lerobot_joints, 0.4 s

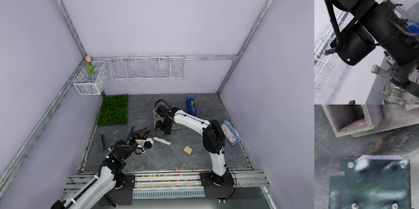R joints 44 120 99 -58 -16 58, 291 38 85, -5 33 -94, -23 -92 -31, 69. L joints -35 33 13 21 7 56, 227 121 238, 74 -67 1, -36 -42 -83, 25. Camera -110 73 889, 63 -2 -77, -3 -100 0
{"right_j1.pos": 43.9, "right_j2.pos": 119.5, "right_j3.pos": 99.0, "right_j4.pos": -58.1, "right_j5.pos": -16.1, "right_j6.pos": 58.4, "right_grip.pos": 74, "left_j1.pos": -34.7, "left_j2.pos": 33.4, "left_j3.pos": 13.3, "left_j4.pos": 20.9, "left_j5.pos": 7.1, "left_j6.pos": 56.2, "left_grip.pos": 27}

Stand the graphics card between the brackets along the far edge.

{"right_j1.pos": 35.4, "right_j2.pos": 114.9, "right_j3.pos": 102.0, "right_j4.pos": -64.8, "right_j5.pos": -30.9, "right_j6.pos": 68.0, "right_grip.pos": 29, "left_j1.pos": -38.1, "left_j2.pos": 49.5, "left_j3.pos": 9.4, "left_j4.pos": 50.0, "left_j5.pos": 9.7, "left_j6.pos": 76.1, "left_grip.pos": 27}
